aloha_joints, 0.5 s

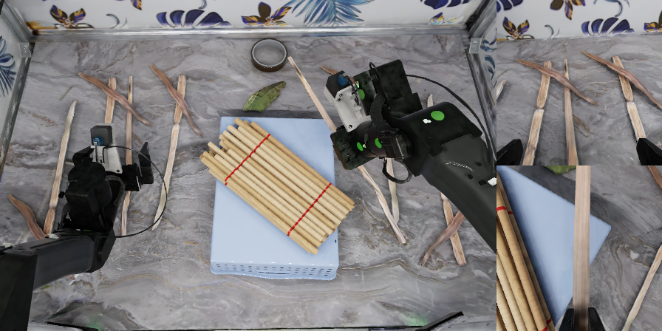R joints 22 88 78 -52 0 -5, 349 -162 182, 41 18 -89, 45 -89 2, 12. L joints -8 90 22 48 -7 0, 389 269 92, 93 -2 -36, -3 -100 -3, 94. Camera 11 12 838, 41 0 -91, -1 -100 -1
[-0.143, 1.570, 0.376, 0.834, -0.118, -0.004, 0.99, 0.389, 1.544, 1.363, -0.914, -0.008, -0.087, 0.13]

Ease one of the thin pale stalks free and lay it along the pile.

[-0.143, 1.570, 0.376, 0.834, -0.118, -0.004, 0.99, 0.516, 1.668, 1.494, -0.987, -0.092, -0.248, 0.00]
